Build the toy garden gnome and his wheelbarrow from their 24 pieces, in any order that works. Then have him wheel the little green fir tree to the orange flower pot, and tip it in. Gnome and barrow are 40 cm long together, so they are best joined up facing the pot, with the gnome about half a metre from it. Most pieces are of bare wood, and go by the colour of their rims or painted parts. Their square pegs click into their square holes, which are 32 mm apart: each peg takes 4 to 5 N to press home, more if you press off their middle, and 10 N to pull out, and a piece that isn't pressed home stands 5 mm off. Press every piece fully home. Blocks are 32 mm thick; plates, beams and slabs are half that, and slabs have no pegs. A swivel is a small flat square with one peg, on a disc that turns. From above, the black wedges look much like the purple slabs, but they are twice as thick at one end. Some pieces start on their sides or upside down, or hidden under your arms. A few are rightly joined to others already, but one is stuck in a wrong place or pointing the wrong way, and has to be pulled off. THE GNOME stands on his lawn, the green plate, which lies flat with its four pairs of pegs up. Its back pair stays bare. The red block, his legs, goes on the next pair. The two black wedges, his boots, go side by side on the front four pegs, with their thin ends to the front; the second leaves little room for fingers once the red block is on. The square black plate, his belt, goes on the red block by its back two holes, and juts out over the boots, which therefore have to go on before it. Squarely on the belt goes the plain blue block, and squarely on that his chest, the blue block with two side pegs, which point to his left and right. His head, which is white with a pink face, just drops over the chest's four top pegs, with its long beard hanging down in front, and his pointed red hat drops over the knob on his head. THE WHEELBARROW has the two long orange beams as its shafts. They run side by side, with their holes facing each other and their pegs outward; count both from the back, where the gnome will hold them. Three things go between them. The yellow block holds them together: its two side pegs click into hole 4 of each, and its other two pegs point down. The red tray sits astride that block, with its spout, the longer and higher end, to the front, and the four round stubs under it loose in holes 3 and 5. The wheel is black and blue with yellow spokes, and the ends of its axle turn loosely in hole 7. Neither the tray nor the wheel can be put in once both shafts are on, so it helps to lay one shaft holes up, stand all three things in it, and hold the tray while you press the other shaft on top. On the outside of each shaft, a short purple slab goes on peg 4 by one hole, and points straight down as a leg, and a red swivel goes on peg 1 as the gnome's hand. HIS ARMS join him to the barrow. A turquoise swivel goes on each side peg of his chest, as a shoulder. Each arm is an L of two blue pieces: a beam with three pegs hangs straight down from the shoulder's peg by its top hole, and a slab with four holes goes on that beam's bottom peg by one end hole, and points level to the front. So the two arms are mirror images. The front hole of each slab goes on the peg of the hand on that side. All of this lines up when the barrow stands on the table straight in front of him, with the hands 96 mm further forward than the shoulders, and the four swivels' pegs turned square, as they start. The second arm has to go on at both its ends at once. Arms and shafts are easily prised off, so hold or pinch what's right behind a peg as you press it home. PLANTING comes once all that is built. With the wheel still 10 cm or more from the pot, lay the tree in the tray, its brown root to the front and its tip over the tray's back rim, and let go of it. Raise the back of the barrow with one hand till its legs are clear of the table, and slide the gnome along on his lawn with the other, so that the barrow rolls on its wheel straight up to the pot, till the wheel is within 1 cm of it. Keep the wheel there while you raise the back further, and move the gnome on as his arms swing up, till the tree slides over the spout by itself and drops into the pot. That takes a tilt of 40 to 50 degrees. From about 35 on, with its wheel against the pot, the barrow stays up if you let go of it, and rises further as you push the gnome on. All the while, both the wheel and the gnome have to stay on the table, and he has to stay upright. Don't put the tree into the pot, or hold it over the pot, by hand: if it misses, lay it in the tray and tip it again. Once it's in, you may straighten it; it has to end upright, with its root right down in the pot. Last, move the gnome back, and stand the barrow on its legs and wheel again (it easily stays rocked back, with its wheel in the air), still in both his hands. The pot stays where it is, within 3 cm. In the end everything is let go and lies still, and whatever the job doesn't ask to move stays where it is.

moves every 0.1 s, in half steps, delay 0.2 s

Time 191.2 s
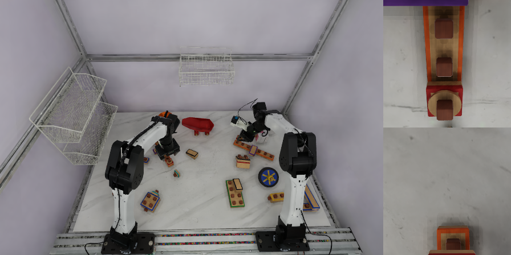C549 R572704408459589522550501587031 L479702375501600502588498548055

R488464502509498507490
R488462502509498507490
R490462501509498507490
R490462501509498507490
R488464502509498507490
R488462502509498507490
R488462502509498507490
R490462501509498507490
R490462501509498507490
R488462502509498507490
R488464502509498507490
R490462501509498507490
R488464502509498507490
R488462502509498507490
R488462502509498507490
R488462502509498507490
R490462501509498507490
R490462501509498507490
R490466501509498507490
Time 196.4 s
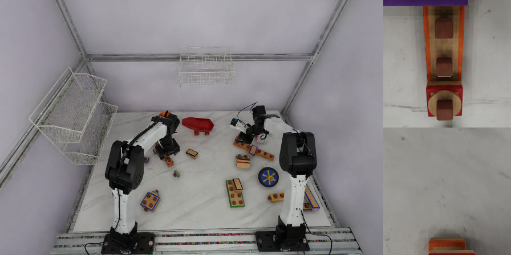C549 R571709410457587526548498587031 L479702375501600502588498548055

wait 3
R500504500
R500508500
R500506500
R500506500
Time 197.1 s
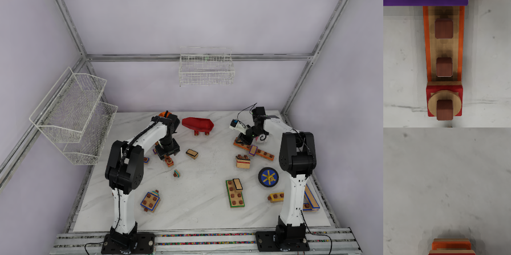C549 R571710409457587525548499588031 L479702375501600502588498548055

hold
hold
R500508498
R501514496496500499490
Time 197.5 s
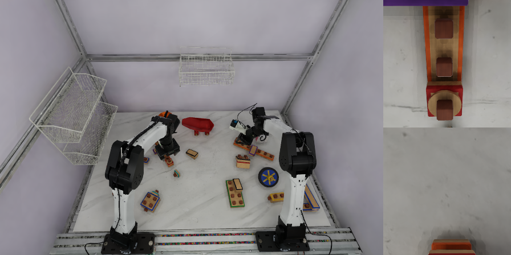C549 R571711409457586525548499588031 L479702375501600502588498548055

R501514496
R503514494
R505510493496502499490
R505510493
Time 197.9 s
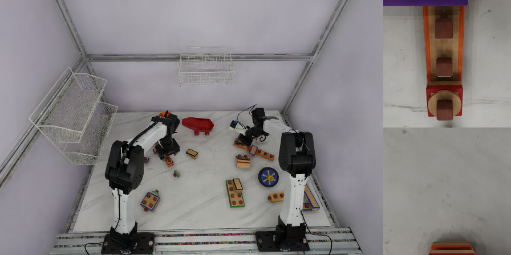C549 R571712409456586525548499588031 L479702375501600502588498548055

R505510493
R505510493
R505510493
R505510493
R505510493
R503508494
R503508494
R503508494
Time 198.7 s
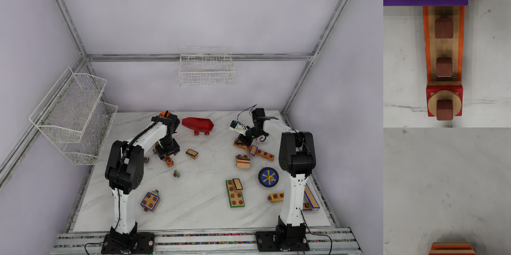C549 R571713409456586525548500588031 L479702375501600502588498548055

R503508494
R503506494
R503508494
R503506494
R503506494
R503506494
R503506494
R503506494
R503506494
R503506494
R503506496
R501504496
R501504496
R501504496
R501504496
R501504496
R506518487493500495490
R509534477489500493490
R512544470485502492490
R514548466483502492490
R514552464481502490490
R514552464481502490490
R515558460479502491490
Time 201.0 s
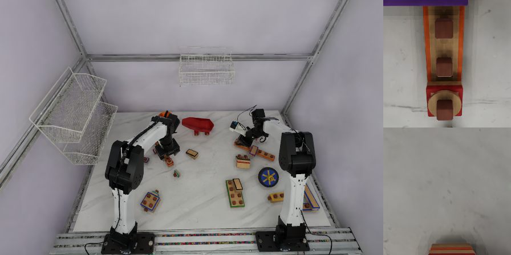C549 R572714408457587524549500587031 L479702375501600502588498548055

R517562458478502489490
R518568453476502489490
R518572451474502487490
R519576447472502487490
R519578445470502488490
R521578445472502487490
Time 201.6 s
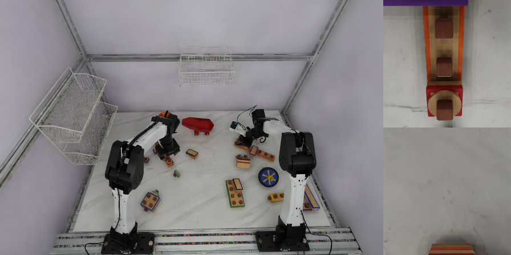C549 R572714408457587525549499587031 L479702375501600502588498548055

R521578445472502487490
R519578445470502488490
R519578445470502488490
R519578445470502488490
R519578445470502488490
R519578445470502488490
R519578445470502488490
R515558460477502491490
R511540472485500494490
R504520485492500497490
R500502500500500500490
R500502500500500500526
R500504498498500500526
R500504498498500500523
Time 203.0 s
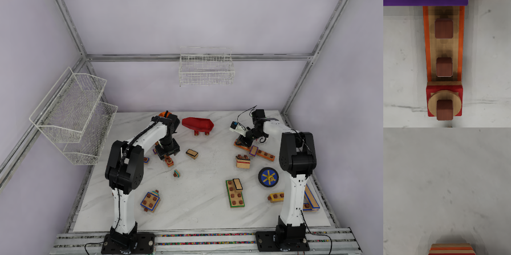C549 R572714408457586525549499587032 L479702375501600502588498548055

R495488511504498503500
R492474519511498507500
R490474519511498507500
R490474519511498507500
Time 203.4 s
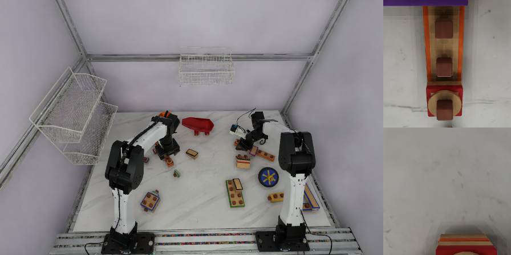C549 R573718405460589521549502587055 L479702375501600502588498548055

R490474519511498507500
R490474519511498507500
R490474519511498505500
R492476519511498505500
R496462517511498505500
R500448514511498505500
R505422507509500505500
R510394501509500505500
R495378489505506505500
R473370481502510504500
R453386466496516502500
R443406451488522500500
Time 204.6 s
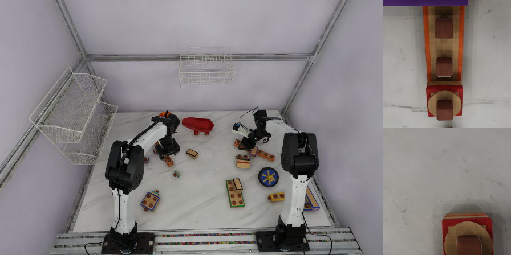C549 R575711402460590518552506585056 L479702375501600502588498548055

R445426453488522500500
R452438444486528498532
R459446435483532496532
R464450442485530496517
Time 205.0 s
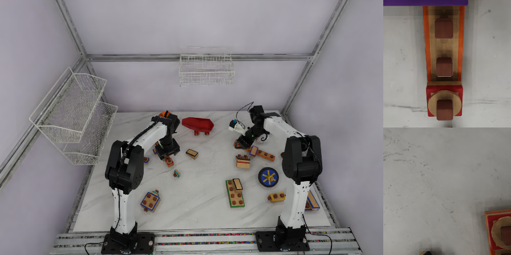C549 R568701395463592514559512580063 L479702375501600502588498548055

R464448440487530494500
R466452436487534494500
R472456441489530493500
R474458437491532493500
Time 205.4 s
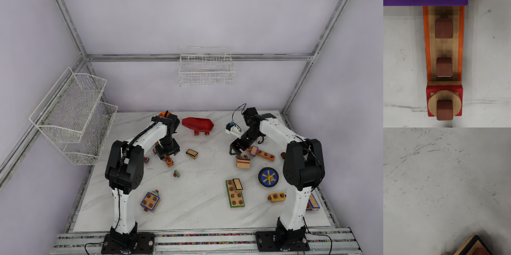C549 R562698384469595508570517569087 L479702375501600502588498548055

R475460435493536491500
R480466442495532493500
R480466440495534491500
R484472436495536489500
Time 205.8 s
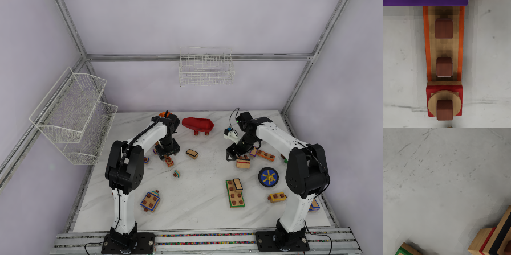C549 R558697372476597503581518556087 L479702375501600502588498548055

R487474443497532490500
R490478439498534488500
R496482436500538488500
R497482446503534490500
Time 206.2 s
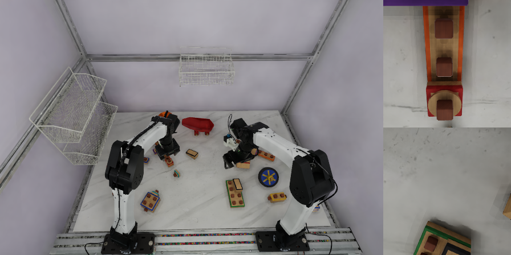C549 R556696361484599499589515543087 L479702375501600502588498548055

R499488444505536489500
R502492449507536489500
R502494453507532489500
R500498468511528493500
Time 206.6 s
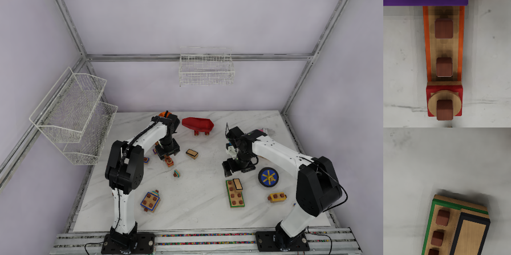C549 R557698349493600496596508528087 L479702375501600502588498548055

R500500482511524495500
R500504486512520496500
R495500495514516500500
R490494503514512502500
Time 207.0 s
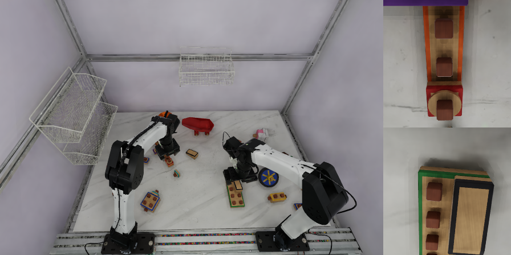C549 R559701340501600494599500515087 L479702375501600502588498548055

R489492511515508504500
R488492516515506506500
R490498513513504506500
R489498511513502504500
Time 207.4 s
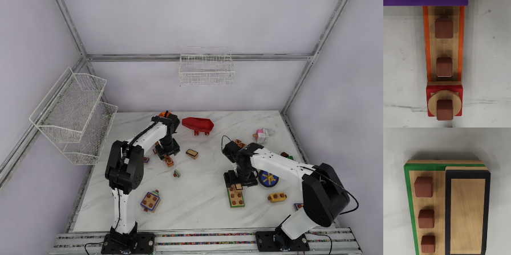C549 R559704338503600495600498509087 L479702375501600502588498548055

R487498512513500504500
R486494514513500506500
R486492514513500506500
R486488516513500506500
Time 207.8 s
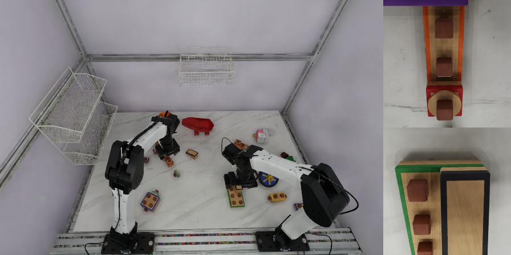C549 R560706337504600495600497507087 L479702375501600502588498548055

R486484516513498506500
R488484516513498506500
R488484514511498505500
R488482514511498505500
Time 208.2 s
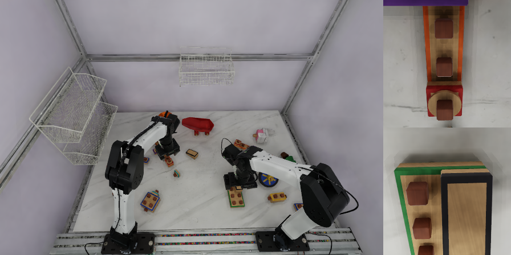C549 R560707337504600496600497506087 L479702375501600502588498548055

R488482514511498507500
R488482516511498507500
R488482516511498507500
R488482516511498507500
R488482516511498507500
R488482516511498507500
R488482516511498507500
R488482516511498507500
R490482513511498505500
R491486511508498503500
R493492509504498501500
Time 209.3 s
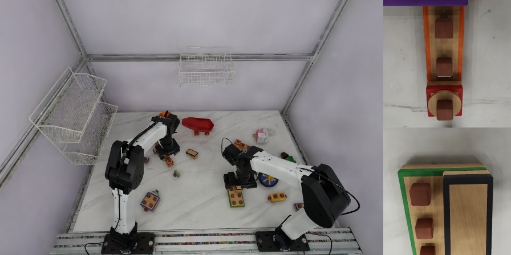C549 R559706338502600498600498506087 L479702375501600502588498548055

R493494507
R493494507
R493494507
R493494507
R493494507
R495494507
R497496504
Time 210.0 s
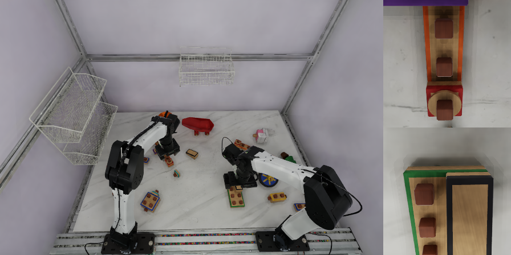C549 R559705338502600499600498507087 L479702375501600502588498548055

hold
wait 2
R501522504
R501540506500500500500
R501550506
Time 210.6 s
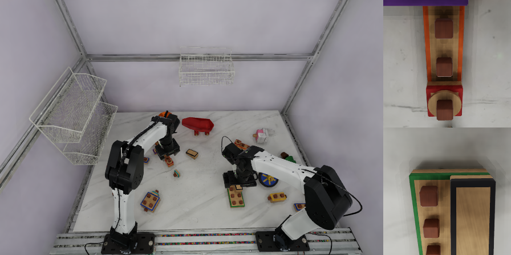C549 R558705339501600500600499507087 L479702375501600502588498548055

R506556499
R506552499
R506544499
R506540499
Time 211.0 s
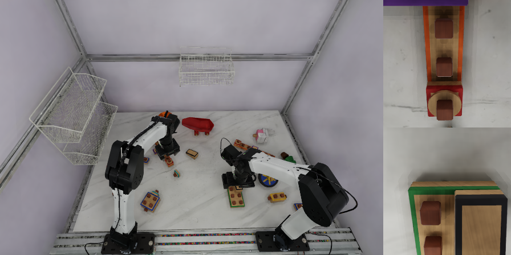C549 R557709340501600501600499507087 L479702375501600502588498548055

R508532497
R507530495
R509532495
R511536493
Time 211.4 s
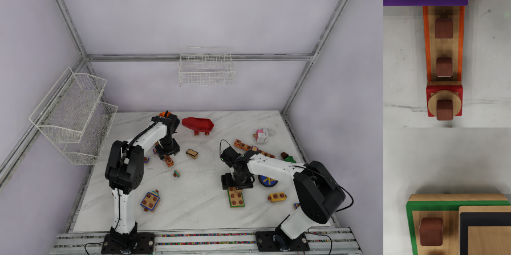C549 R557713341500600502600500507087 L479702375501600502588498548055

R511536493
R511530493
R511524493
R511520491
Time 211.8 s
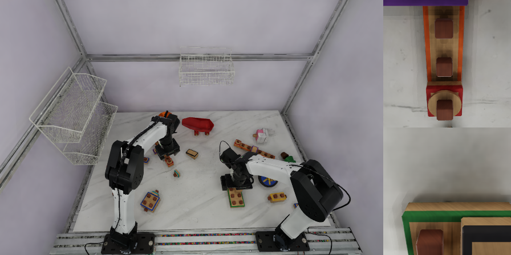C549 R557716341500600502600500507087 L479702375501600502588498548055

R513518490
R513518490
R515518488
R513518488
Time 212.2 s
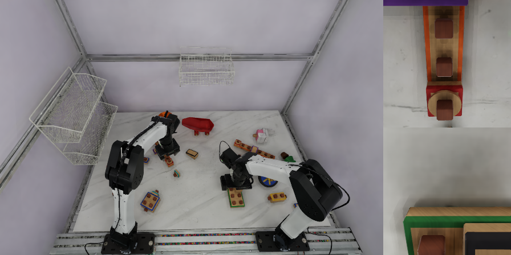C549 R557716341500600502600500507087 L479702375501600502588498548055

R515518488
R513516490
R513516490
R513516490
R513516490
R513516490
R511516489
R509510491
R504504498
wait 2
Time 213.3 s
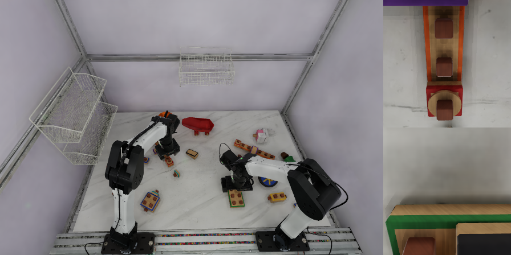C549 R558718339501600500600499507087 L479702375501600502588498548055

R500502500500500500460
R500502500500500500460
R502502500500500500460
R502500500500500500460
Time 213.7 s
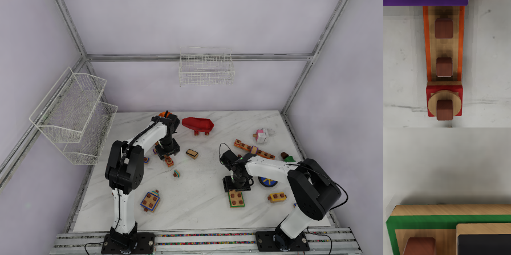C549 R558718339501600500600499507066 L479702375501600502588498548055

R502502500500500500460
R500502500500500500460
hold
hold
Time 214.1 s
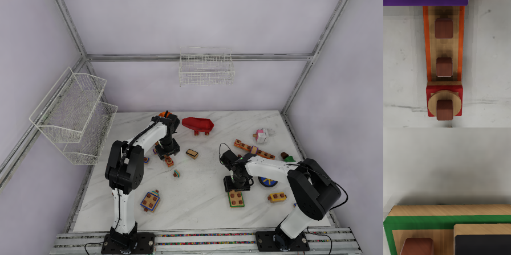C549 R558718340501600500600499507063 L479702375501600502588498548055

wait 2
R498486498
R496472499
R488450500
R478428503
R448430505
R427444497
R422462492500506502490
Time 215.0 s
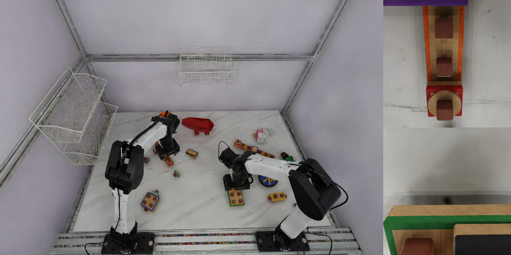C549 R556714340502600500600498508063 L479702375501600502588498548055

R423482484498510500490
R423492480496514499490
R423492480498514498490
R419492478498514500490
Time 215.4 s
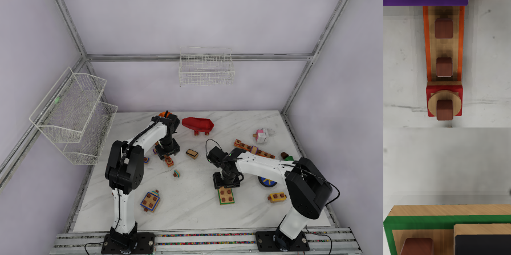C549 R543710340501600502600499510063 L479702375501600502588498548055

R420494476500514502490
R428496473500512502490
R449494480500512500490
R458500485500512500490
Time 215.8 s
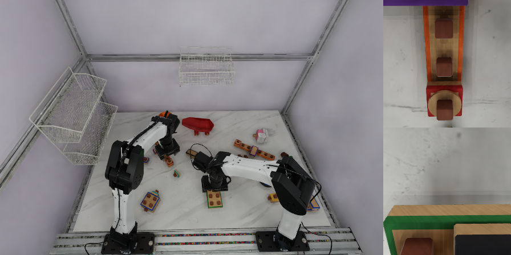C549 R530711336501600501600499508063 L479702375501600502588498548055

R466504490500510502490
R468508488500508500490
R473502493500506502490
R475502497501506504490
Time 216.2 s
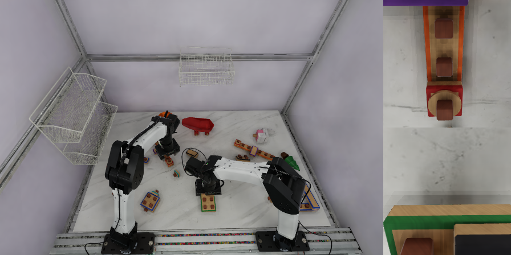C549 R525713333502600500600498505063 L479702375501600502588498548055

R478502503503506506490
R480504501503506506490
R482508498
R485512496
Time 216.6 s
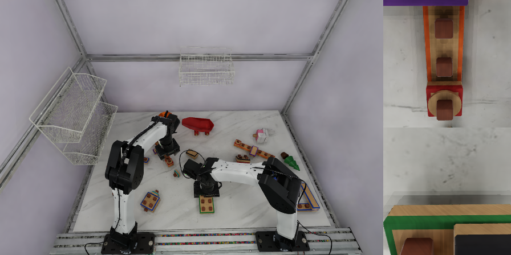C549 R523715332502600500600498504063 L479702375501600502588498548055

R489516495
R493514495
R495508493
R497502494
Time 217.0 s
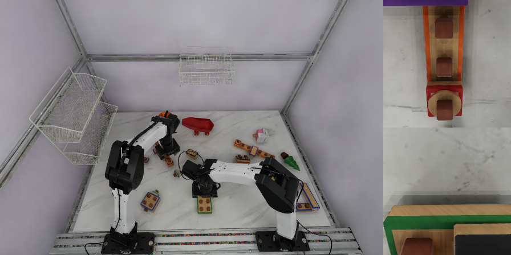C549 R521717332501600501600499503063 L479702375501600502588498548055

R497500494
R497500492
R497500494
R497500494
R497500494
R497500492
R497500494
R497500494
R497500494
R497500494
R497500494
R497500494
R497500494500502500526 L511484509502514500532
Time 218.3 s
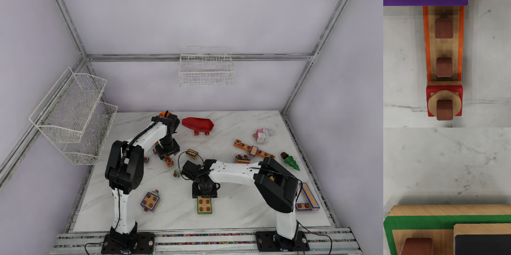C549 R521718332501600501600499503063 L479702375501600502588498548055

R497500494500500500526 L524468517504530499532
R497500494498500500522 L535460524506542499516
L539464523504550499500
L536480515500552502500
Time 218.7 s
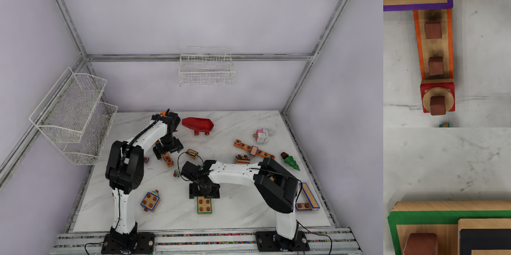C549 R521718332501600501600499502087 L481699377503600504590496542087

L534488512499554504500
R502484504 L534492512501554504500
R505470505500500500500 L536492514502556504500
R506442513 L536494514502552502500
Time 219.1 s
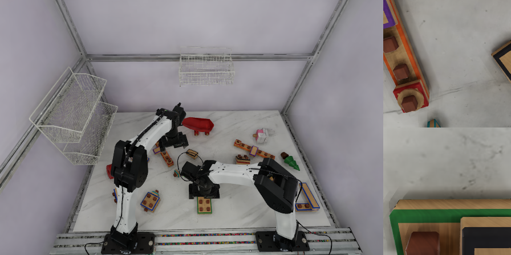C549 R521718332501600501600499502088 L487694381504600507598494519087

R506414517502502504500 L534498516502550502500
R505406520503502506500 L528502511500540502500
R516402532505508509500 L530506510502540502500
R530406543507510511500 L532508510502542502500
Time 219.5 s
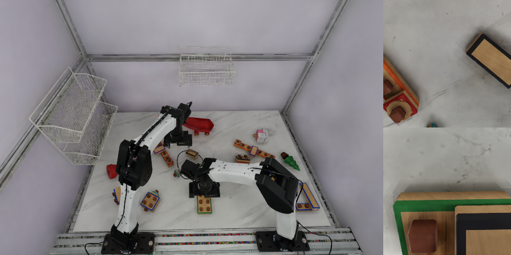C549 R521714332502600501600498502088 L492692384506599509600495495087

R531422540505510509500 L530508510502538502500
R534420544507510511500 L532510514504538501500
R534418546510510513500 L534512514504540501500
R531424540510508513500 L532512512504536501500
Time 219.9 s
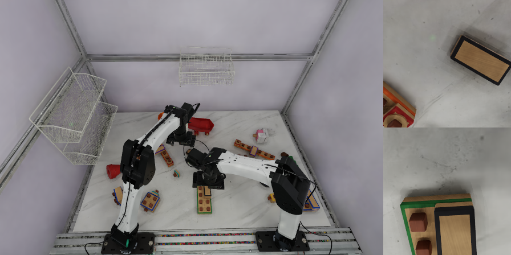C549 R525703339498600503600502494088 L496692385507599509597496477087

R536420544512510513500 L534514514506538501500
R540418545514510514500 L536516515506540501500
R537426540512508513500 L535514518506536499500
R539426535514508512500 L535520520506534499500
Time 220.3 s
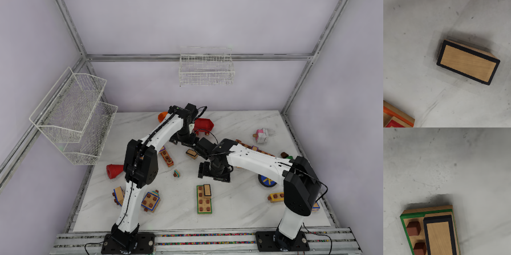C549 R531696345494600507599507486088 L500693385507599509592497461087

R534430530511504511500 L531524518504530499500
R530436526511504511500 L531524518504528499500
R527440525511504509500 L530522516504526499500
R520448518511502509500 L526516515504520499500
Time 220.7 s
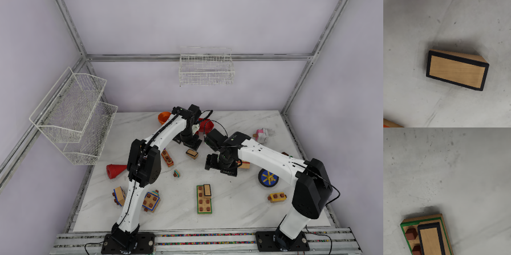C549 R537689350492599511597511479088 L503696386507599509585498447087

R509456511509498507500 L520518512500516502500
R503462508509496507500 L516522512496510502500
R501466506507496505500 L513526508491508505500
R501468506507496505500 L508530501487506508500
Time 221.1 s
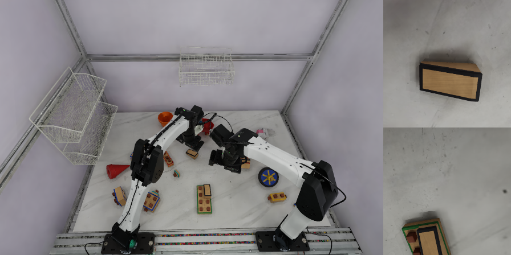C549 R540685352490599514596513476088 L505698388507599509580499440087

R501468506507496505500 L505528495485506508500
R499468506507496505500 L503528490483506508500
R499468506507496507500 L503522490487506508500
R499468508507496507500 L500518488489504505500
